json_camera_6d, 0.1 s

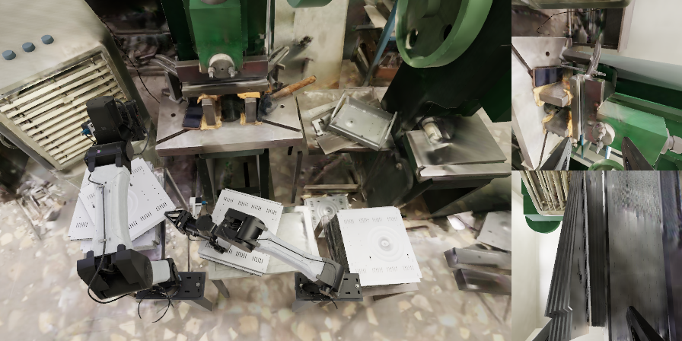R -337 182 1105, -93 -31 21, 2 52 86, 56. L -344 -171 801, -9 -59 80, -9 -80 -59, 47. Camera 966, 0 -51 -86
{"right": {"position": [-0.337, 0.182, 1.105], "rotation": [0.376, -0.797, 0.472, 0.022, 0.517, 0.856], "gripper": 0.056}, "left": {"position": [-0.344, -0.171, 0.801], "rotation": [-0.991, 0.131, -0.020, -0.093, -0.799, -0.593], "gripper": 0.047}}

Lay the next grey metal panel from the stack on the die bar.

{"right": {"position": [-0.326, 0.189, 1.111], "rotation": [0.377, -0.798, 0.470, 0.049, 0.524, 0.850], "gripper": 0.056}, "left": {"position": [-0.344, -0.171, 0.801], "rotation": [-0.991, 0.130, -0.021, -0.092, -0.801, -0.592], "gripper": 0.048}}
